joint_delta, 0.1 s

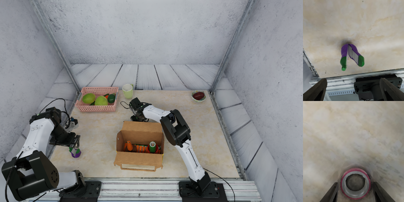R joints 39 134 103 -34 0 2, 424 40 24, 33 25 -91, 61 -79 0, 54. L joints 23 75 60 -75 0 31, 186 380 141, 0 -1 -100, -15 -99 1, 85. Camera -145 -56 875, 66 0 -75, 0 -100 1

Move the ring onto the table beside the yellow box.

R498507496517494489509 L500500500500500500501
